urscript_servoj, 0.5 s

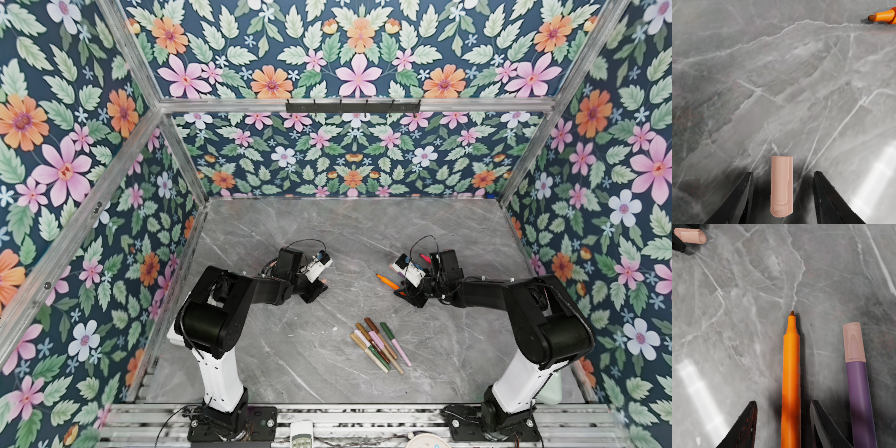R joints 14 101 43 4 -27 -27, 351 -136 31, 38 57 -73, 79 -61 -7, 42. L joints -18 107 47 10 21 22, 376 114 18, 43 -53 -73, -76 -65 2, 42. Camera -113 57 903, 64 1 -77, 0 -100 -1
servoj([0.2489, 1.7609, 0.7471, 0.0707, -0.4785, -0.4780]) # right
rq_move(139) # right
servoj([-0.3171, 1.8664, 0.8153, 0.1684, 0.3752, 0.3900]) # left
rq_move(141) # left

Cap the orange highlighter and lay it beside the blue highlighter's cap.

servoj([0.2570, 1.8186, 0.7232, 0.1930, -0.4495, -0.4789]) # right
rq_move(140) # right
servoj([-0.3207, 1.8818, 0.8064, 0.2078, 0.3710, 0.3864]) # left
rq_move(139) # left
